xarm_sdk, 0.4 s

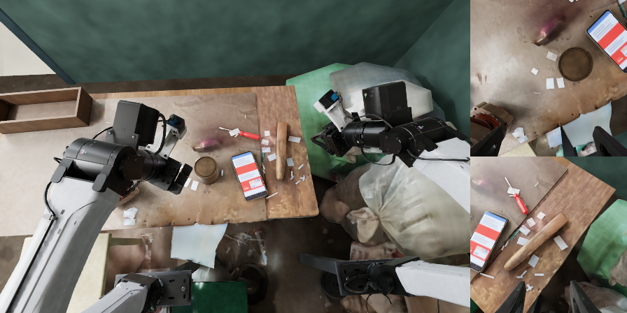R 374 -170 170, 42 40 -82, 63 -78 -5, 47. L 290 231 201, 27 -10 -96, -50 -86 -5, 94. Camera 113 78 727, 35 -2 -94, -5 -100 0
right.set_servo_cartesian([373.9, -170.1, 169.7, -176.2, -35.2, 36.7])
right.set_gripper_position(421)
left.set_servo_cartesian([290.0, 231.1, 201.4, -176.9, -16.6, -31.0])
left.set_gripper_position(844)

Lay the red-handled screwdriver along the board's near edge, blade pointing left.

right.set_servo_cartesian([403.7, -112.5, 128.1, -176.8, -39.3, 49.8])
right.set_gripper_position(398)
left.set_servo_cartesian([260.8, 290.3, 226.3, -178.3, -22.7, -13.5])
left.set_gripper_position(847)
